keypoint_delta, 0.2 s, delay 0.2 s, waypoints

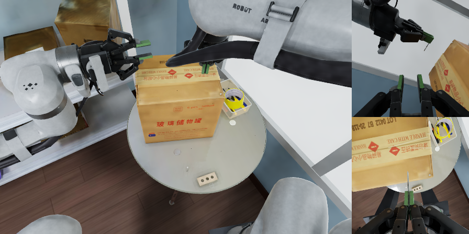R 87 449 456, -2 100 3, 100 2 -3, 4. L -75 413 487, 95 1 31, 11 92 -38, 30. Camera 838, 1 84 55, 100 -1 0

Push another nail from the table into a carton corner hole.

R481463547509500491499499501 L536495524496495512503496485
